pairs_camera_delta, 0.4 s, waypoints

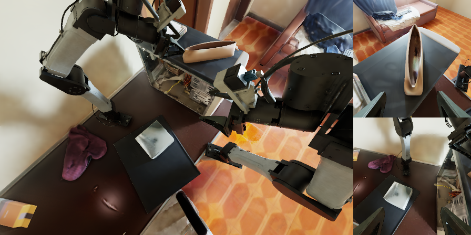R 84 -32 327, -80 -16 58, 39 -87 30, 79. L 7 -254 433, 85 1 52, 19 92 -33, 72. Camera 767, -2 -33 -95

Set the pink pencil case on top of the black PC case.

R: grip=+1 | L: position x=-20 y=+5 z=-2 rotation rx=+0.1 ry=-0.2 rz=+1.7 grip=+1
